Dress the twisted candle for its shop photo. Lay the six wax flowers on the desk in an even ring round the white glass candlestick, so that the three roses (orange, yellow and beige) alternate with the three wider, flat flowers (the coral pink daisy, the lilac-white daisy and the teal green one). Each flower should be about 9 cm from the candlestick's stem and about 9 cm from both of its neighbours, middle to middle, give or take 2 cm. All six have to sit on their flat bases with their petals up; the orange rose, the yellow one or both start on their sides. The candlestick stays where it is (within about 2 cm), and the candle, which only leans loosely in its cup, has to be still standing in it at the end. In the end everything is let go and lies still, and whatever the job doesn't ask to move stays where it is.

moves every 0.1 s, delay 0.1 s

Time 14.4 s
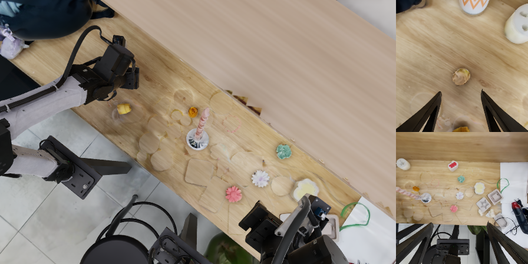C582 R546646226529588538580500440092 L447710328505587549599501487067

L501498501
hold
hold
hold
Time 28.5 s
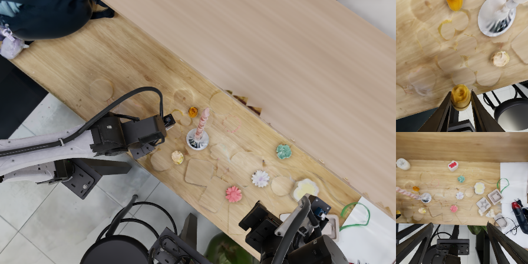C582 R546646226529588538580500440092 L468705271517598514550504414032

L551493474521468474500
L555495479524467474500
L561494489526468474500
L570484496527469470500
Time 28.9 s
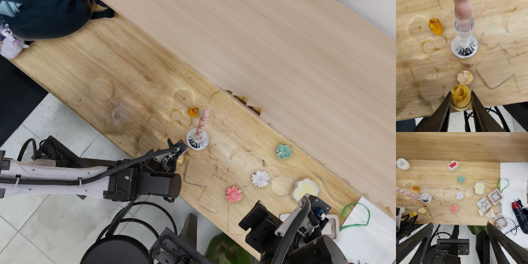C582 R546646226529588538580500440092 L486707256533586538568506427032

L570480509528471471500
L567481517528474473500
L561488530529478479500
L556494539529482484500
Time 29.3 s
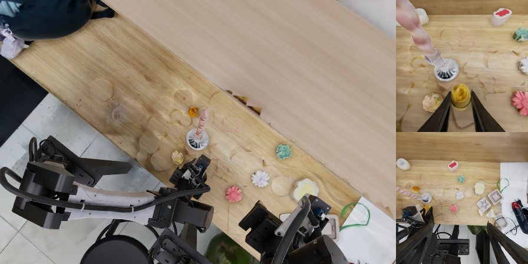C582 R546646226529588538580500440092 L509708255538564567585504447032

L543502541525487489500
L531508544521489493500
L519510534515493496500
L513511521510495497500
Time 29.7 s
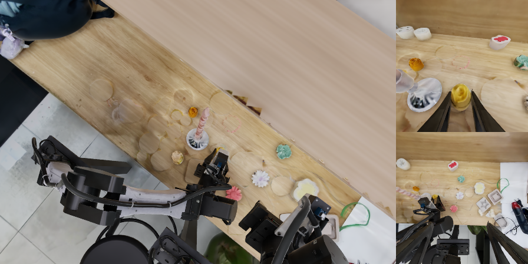C582 R546646226529588538580500440092 L524714265536543583591501459032

L509507510507498497500
L508504506505498496500
L505502505503499499500
L502501505
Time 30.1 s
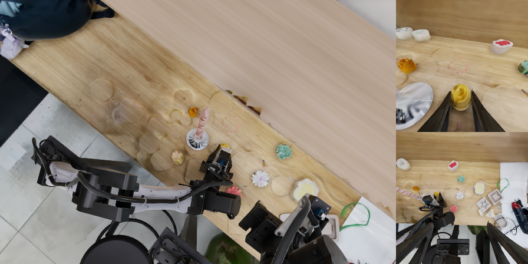C582 R546646226529588538580500440092 L527717267536537585592499461032

L502501505
L502501505
L502501504
L502501505
L502501504
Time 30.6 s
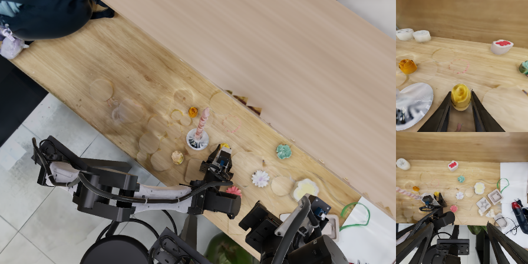C582 R546646226529588538580500440092 L527717267536536586592499461032

L501501504
L500501503
L500501502
hold
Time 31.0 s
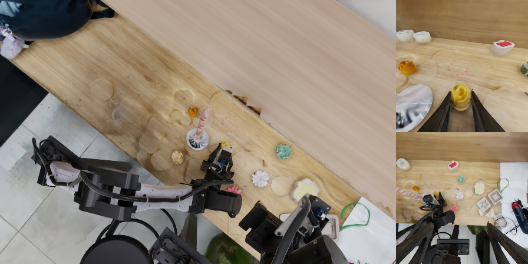C582 R546646226529588538580500440092 L527717268536536586592500462032

hold
hold
L500501499500500500529
L500501500500500500529
L501498499500500499516
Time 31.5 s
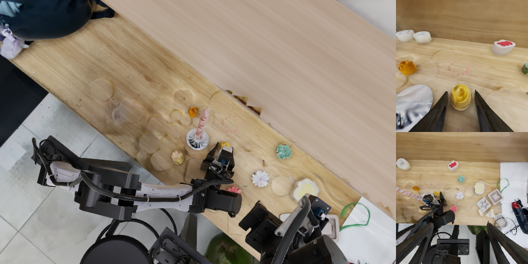C582 R546646226529588538580500440092 L527718269535536587592501462052

L501495499
L505487493494500496500
L508480487489500494500
L509468478481501493500
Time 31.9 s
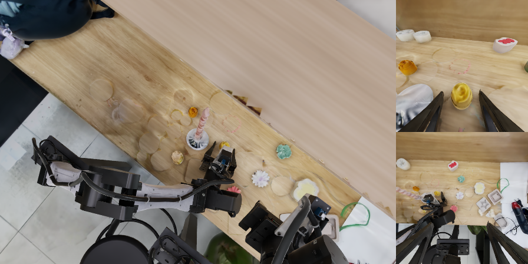C582 R546646226529588538580500440092 L527718268534538586592503462060

L509458470475501493500
L499447472478499493500
L491439474482496492500
L475443478487493492500
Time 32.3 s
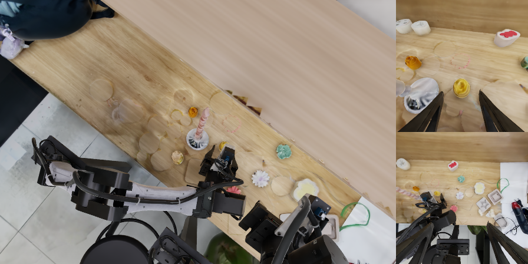C582 R546646226529588538580500440092 L525712264529555579593504463060

L464450481489490492500
L448456489490490494500
L435459497490491496500
R498511499500499501500 L425465508490495499507
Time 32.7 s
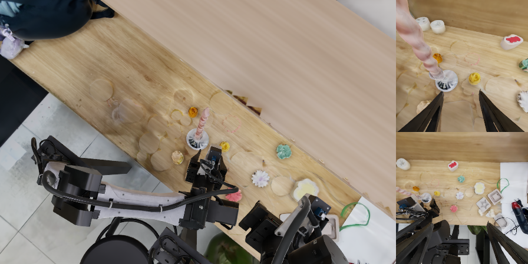C582 R546646226529588538580500440092 L511700261521562576596503471060

R496522498500497502500 L424470515491498501507
R497538500502492502500 L427476521491502502507
R498544502506488500500 L432481526492504503500
R503548510510482498494 L437484528492508503506
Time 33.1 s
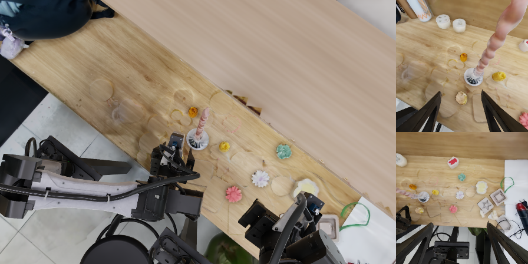C582 R547655226527588539581501442092 L488691267518569570596502474069

R506550518513478498494 L440486528492511504500
R512546526515475497495 L440488531492514504506
R514542530515473497500 L441490532492516505500
R518541536511473498500 L442492531493518506506
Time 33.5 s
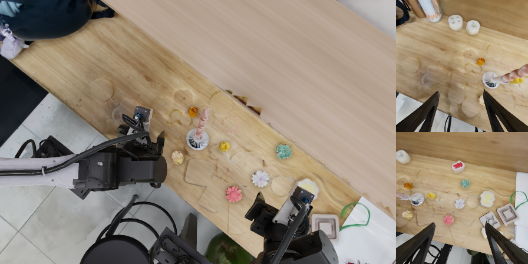C582 R554671232524580555590502458085 L469685280521574563595498470076

R520543538507474499500 L445493529494521506500
R524543541502478500495 L451495525494522506506
R528542543497482499495 L456496521495523506500
R531536545492488497495 L462498517495523506505
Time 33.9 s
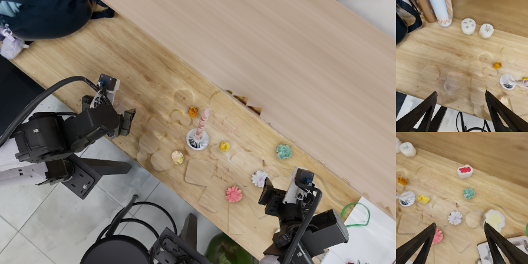C582 R563688243510577562598504479081 L449679295525578557593498462084

R532531546489492496500 L465500514495523506500
R524532533488497497500 L466499512495522506506
R517536519488500499500 L468494513495522504505
R510532512492502499500 L476488508496520501500
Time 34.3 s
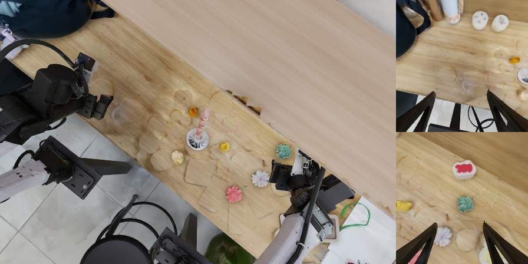C582 R570702255504584554599503488078 L433680305523584549589502454090

R510525513496502498500 L484487505497519500500
R508513511 L496491498499516499500
R505506507 L504492496501512498500
R504501505 L507493494501509497500
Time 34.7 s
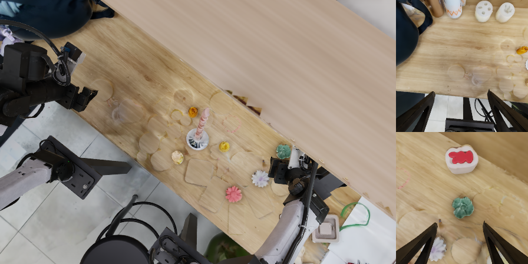C582 R572710257505587549599501487078 L425678308526587542583502444091

R504499506 L506493494501506497500
R503499506 L505493495501504497500
R503499506 L504493495501503497500
R503499505 L503493496501502497500
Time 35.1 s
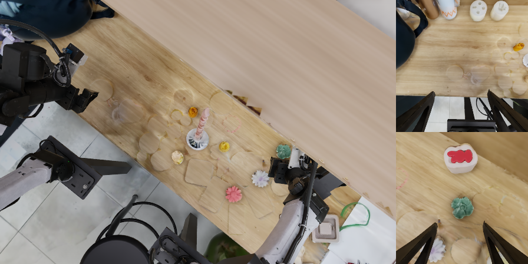C582 R572710258506587549599501487078 L426678308528587540580502440091

R502498503 L502494497
R502499502 L501496499
R501499501
hold
